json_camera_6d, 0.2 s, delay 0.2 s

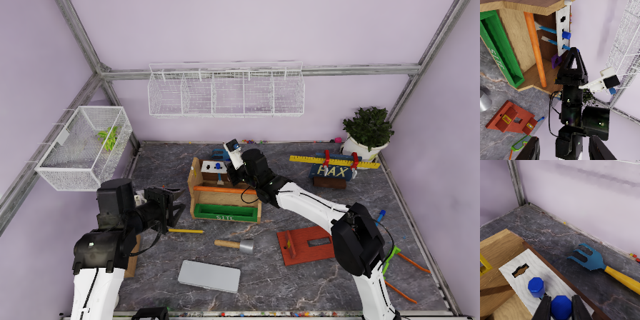R -41 9 877, -58 -31 75, 77 -50 39, 17. L -158 104 651, 50 -22 84, 5 -96 -28, 39. Camera 872, -2 -64 -77
{"right": {"position": [-0.041, 0.009, 0.877], "rotation": [-0.252, -0.807, -0.535, 0.773, -0.500, 0.390], "gripper": 0.017}, "left": {"position": [-0.158, 0.104, 0.651], "rotation": [-0.862, -0.184, 0.472, 0.052, -0.959, -0.279], "gripper": 0.039}}

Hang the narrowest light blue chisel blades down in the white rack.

{"right": {"position": [-0.041, 0.021, 0.893], "rotation": [-0.274, -0.819, -0.504, 0.773, -0.500, 0.392], "gripper": 0.000}, "left": {"position": [-0.158, 0.104, 0.651], "rotation": [-0.861, -0.185, 0.473, 0.053, -0.959, -0.279], "gripper": 0.040}}
